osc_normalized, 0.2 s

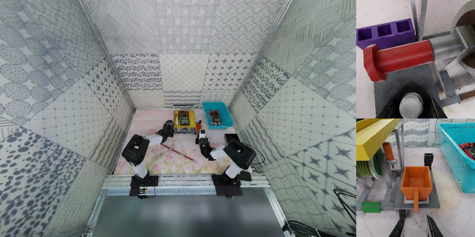R 349 -145 84, 95 1 -31, 1 -100 0, 25. L 409 127 63, 71 -18 -68, -26 -97 -1, 41. Camera -113 57 887, 63 -1 -77, -1 -100 0

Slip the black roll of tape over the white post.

[0.000, 0.000, 0.000, 0.000, 0.000, 0.000, 0.43, -0.001, -0.004, 0.000, 0.000, 0.000, 0.000, 0.36]
